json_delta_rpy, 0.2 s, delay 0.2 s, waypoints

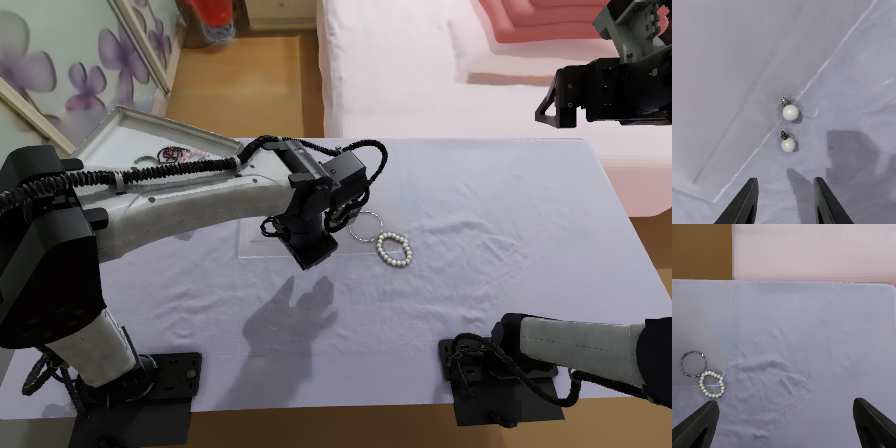R 281 -356 309, 50 -2 -87, 0 -100 2, 94. L 193 24 57, -1 2 -100, -82 -58 0, 38. Camera -32 -6 617, 45 -5 -89, -5 -100 3

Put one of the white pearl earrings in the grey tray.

{"right": {"position": {"x": -0.1, "y": 0.1, "z": 0.2}}, "left": {"position": {"x": -0.3, "y": -5.0, "z": -15.0}, "rotation": {"roll": -0.4, "pitch": 0.0, "yaw": -0.5}, "grip": 0.42}}
